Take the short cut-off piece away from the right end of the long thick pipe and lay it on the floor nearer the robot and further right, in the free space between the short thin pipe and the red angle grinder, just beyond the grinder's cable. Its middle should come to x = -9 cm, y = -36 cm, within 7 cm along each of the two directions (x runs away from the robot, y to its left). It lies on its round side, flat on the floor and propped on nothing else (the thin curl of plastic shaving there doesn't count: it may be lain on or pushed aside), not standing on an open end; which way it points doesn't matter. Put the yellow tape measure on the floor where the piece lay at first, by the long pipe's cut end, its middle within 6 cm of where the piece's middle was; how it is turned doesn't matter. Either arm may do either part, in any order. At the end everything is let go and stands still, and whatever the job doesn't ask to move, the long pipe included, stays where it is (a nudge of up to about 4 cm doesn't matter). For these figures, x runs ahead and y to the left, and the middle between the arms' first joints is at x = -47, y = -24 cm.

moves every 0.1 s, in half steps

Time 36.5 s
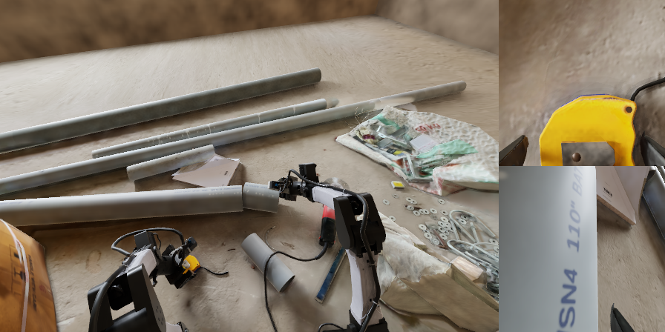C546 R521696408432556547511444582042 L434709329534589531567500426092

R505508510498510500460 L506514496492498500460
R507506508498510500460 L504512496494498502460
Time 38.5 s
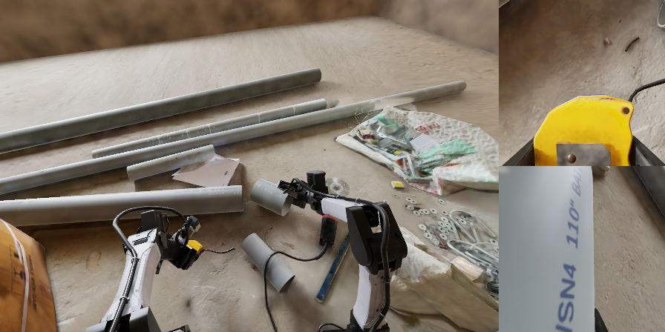C546 R535693401456561566540447575012 L441686332527591533583495445070

R509444487510514505490 L501448520508484504490
R507444488510512505490 L499450520508486504490
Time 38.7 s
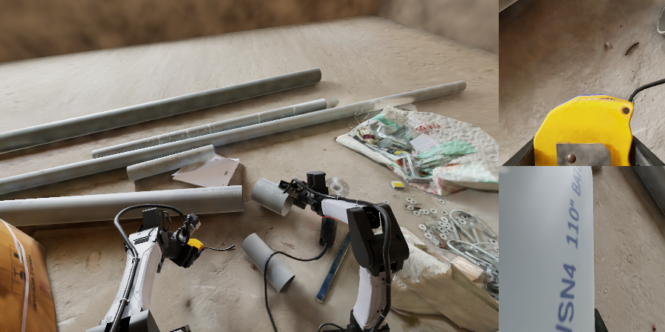C546 R537693401460561568543447573012 L441684333526591533585495447070

R503442488510510507490 L499450518508486504490
R503440488510508507490 L501450518508488504490
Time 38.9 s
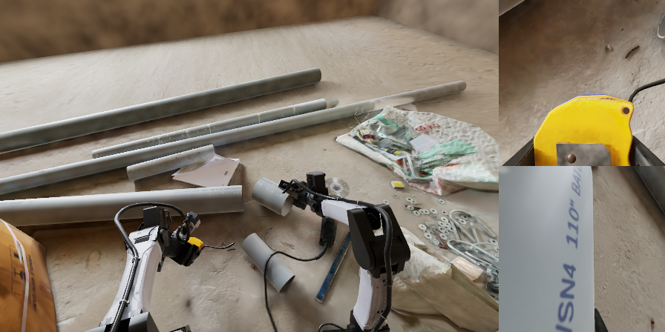C546 R537693400462562569545447572012 L442683333525591533586495450070

R503442486510508507490 L501450518508488504490
R501442488512506507490 L499452518510490505490
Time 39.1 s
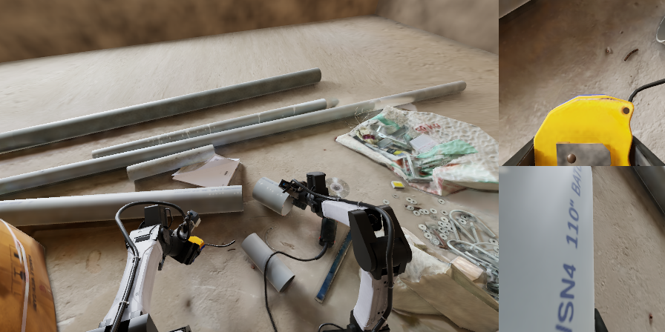C546 R538692400464562570546447571012 L442682334524591534587495452070

R497446490512502507490 L497458516510492505490
R495448492510500507490 L495462512510496505490
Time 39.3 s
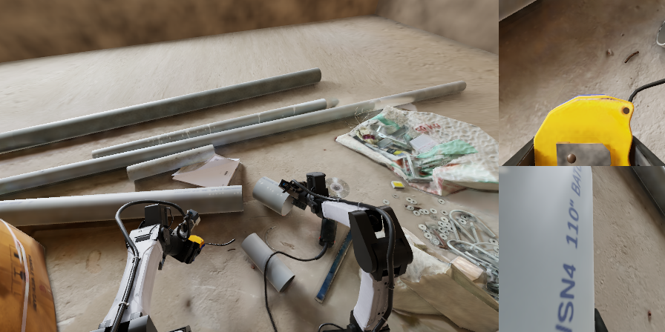C546 R538692400465561571547447570012 L442681334524591534588495453070

R495450492510498507490 L495464512510496505490
R494448494510498507490 L495464512510498505490
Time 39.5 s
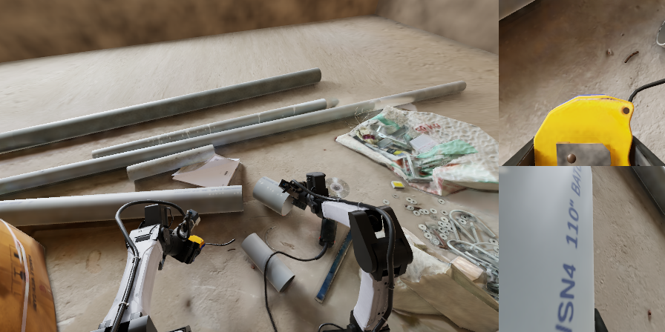C546 R538691400465561571548447570012 L442681334523591534588495453070

R495450492510498507490 L495464514510498505490
R494454496510498507490 L497472512508498504490
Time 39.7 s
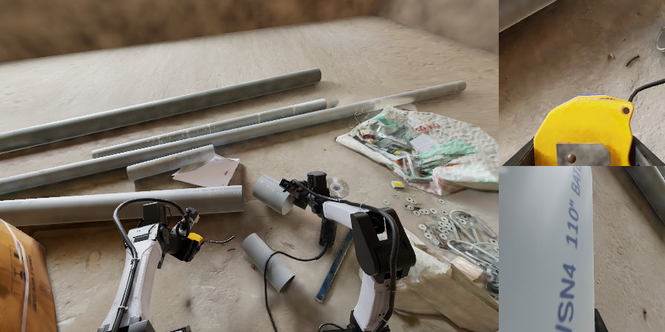C546 R538688399464559572548446569012 L442678335522590537589497454070

R494468496508496504490 L498486506
R494488498 L500496500
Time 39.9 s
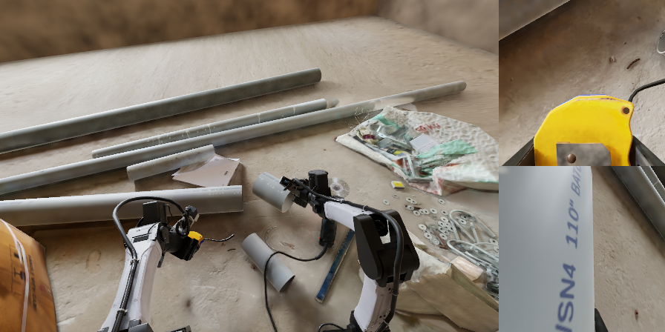C546 R538685399464557574549444567012 L442677336521590538589498454070

R494502496
R496504498
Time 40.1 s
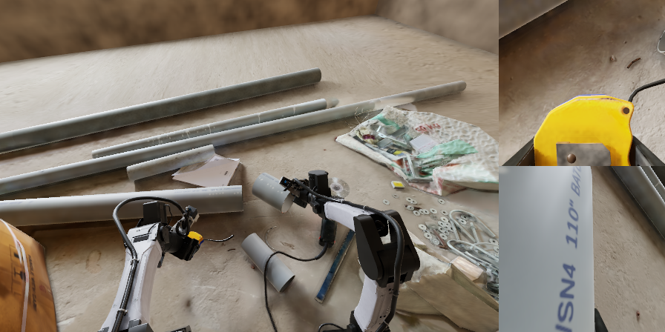C546 R537685399463557573548445568012 L441677335521590538589499454070

hold
hold
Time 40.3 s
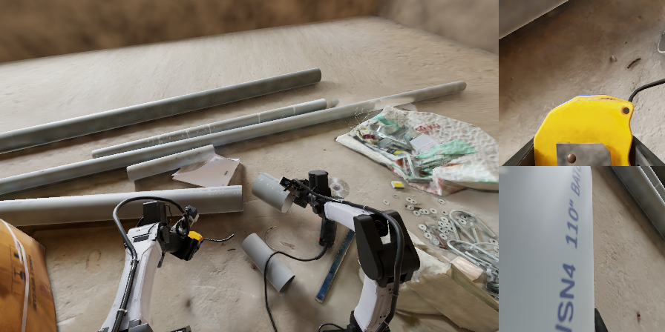C546 R537685399462557573548445568012 L441677335521590538589499454070

hold
hold
R512502473500512500490 L521490519502494500490
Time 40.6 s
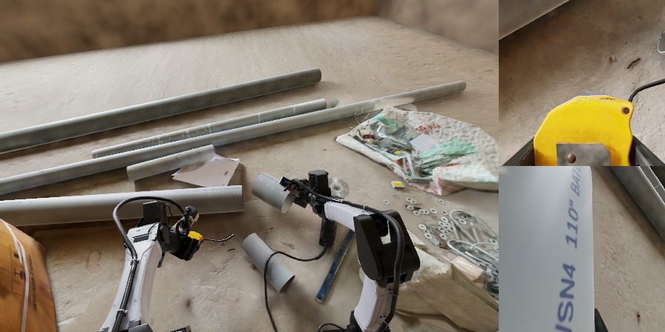C546 R537685398462557573549445568012 L442677336521590538589499454070

R523502445500522500490 L544480537502488500490
R528498440498526498490 L544478541502484498490
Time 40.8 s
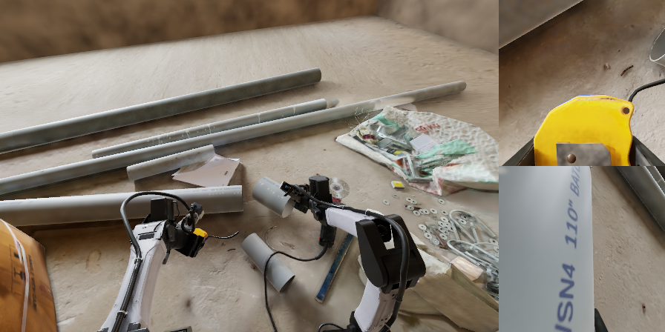C546 R538687392464558574551446567012 L447674338521589540589500454070

R534488444502534498490 L541482549502478498490
R542488444504538498490 L543490553498472498490
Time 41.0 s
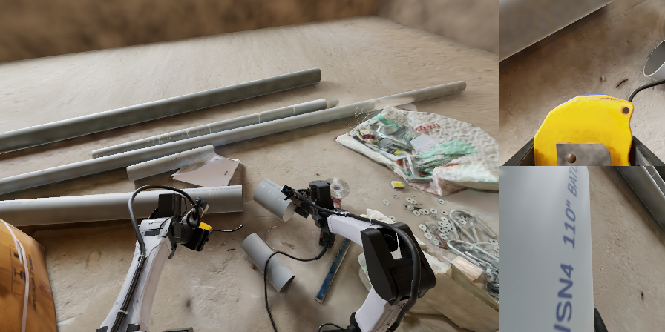C546 R539685387469557576554445563011 L451671342520589542590500457070

R546496435502542498490 L551490557498472498490
R539498458502536498490 L529498544498474500490
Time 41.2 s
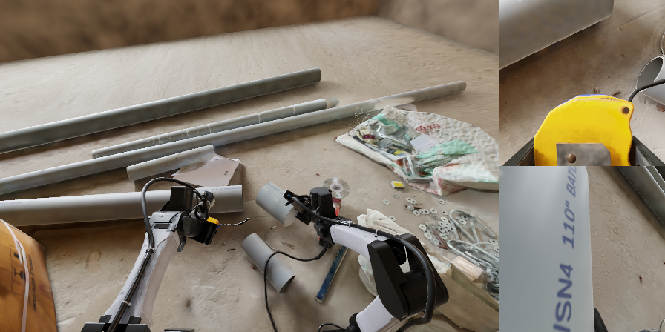C546 R541685381475557578559444559011 L457669346519588543592500461070

R538498466502536498490 L527500546498474500490
R540498462502538500490 L535500552498474502490
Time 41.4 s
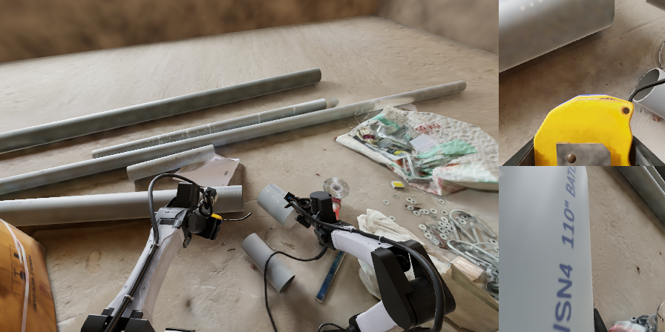C546 R543685378479556580562444555011 L459668348517588544594500465070

R545500449502542498490 L550496561500474502490
R538496466502536498490 L533502546500478500490
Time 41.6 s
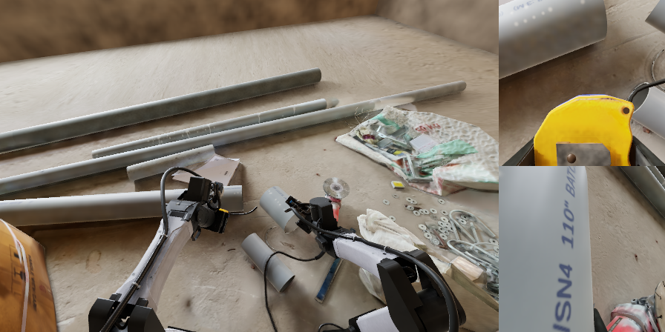C546 R544685373485556582566444550011 L465667352516588544595499468070

R538498472502536498490 L531504548500478502490
R540502470500538498490 L537506554500478502490
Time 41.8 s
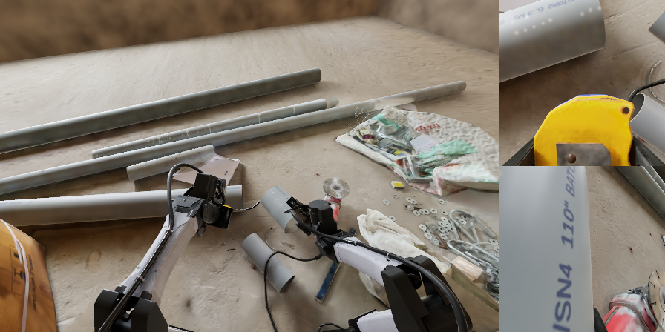C546 R545684371490555583569444546011 L468665356514588546596499472070

R541506460500540498490 L552508563500478502490
R536502474502534496490 L533514546498482502490
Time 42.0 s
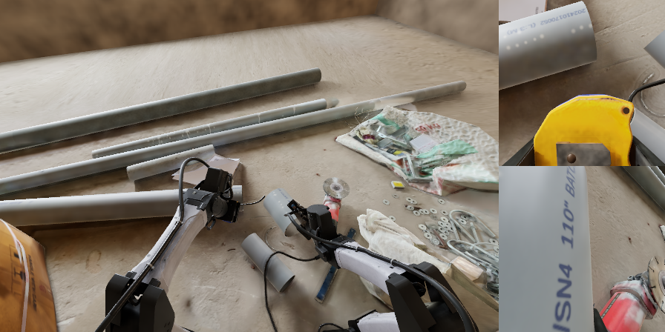C546 R546685367495555583572444542011 L474665360514588546597498475070

R535500480502536496490 L533516548500482504490
R535500482502538496490 L539516555500482504490
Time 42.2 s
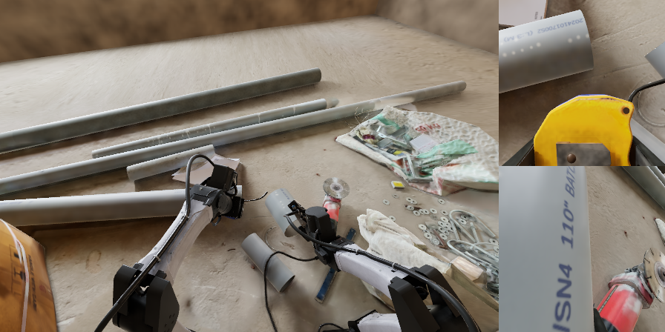C546 R547685366500555583574444537011 L477664364512587548598498478070

R536502476502540496490 L552520561500482504490
R535498484502534496490 L533524544498484504490
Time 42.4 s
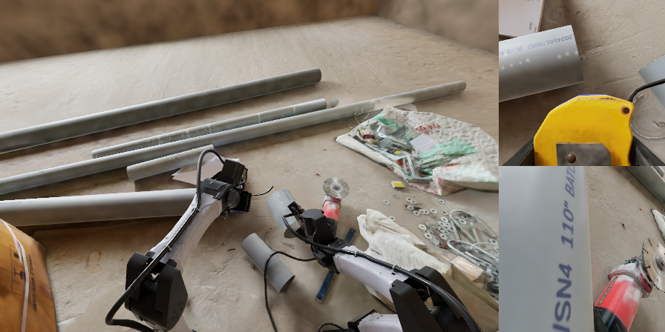C546 R548685364505556583576444533011 L483664368512587549598498480070

R535498488502534496490 L531526544498484506490
R533496490504536496490 L537524550498484506490
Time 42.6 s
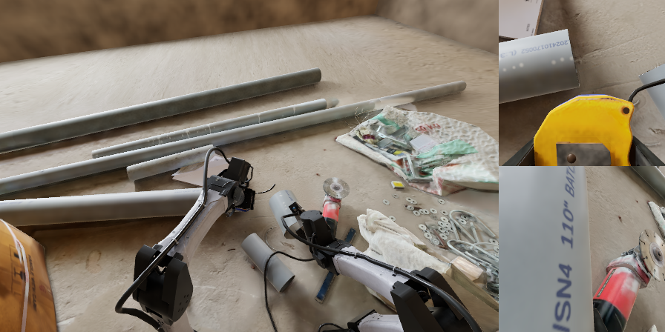C546 R549685362509556582578444529011 L486664371510587549599498483070

R529494492504538496490 L552526563500484506490
R526490498506532496490 L537532546498486506490
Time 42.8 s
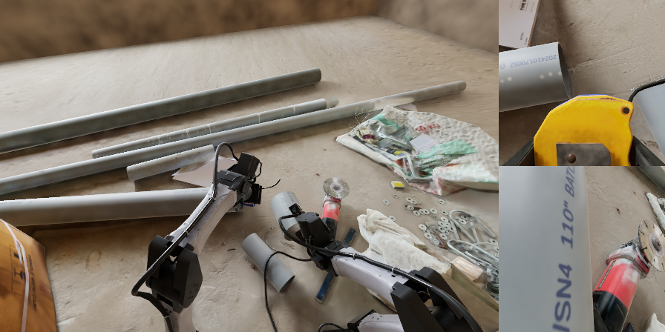C546 R549686360514557581579444526011 L492665376509587549599498485070

R526486504508534497490 L533540544498486506490
R524484507508534497490 L535546548498484506490
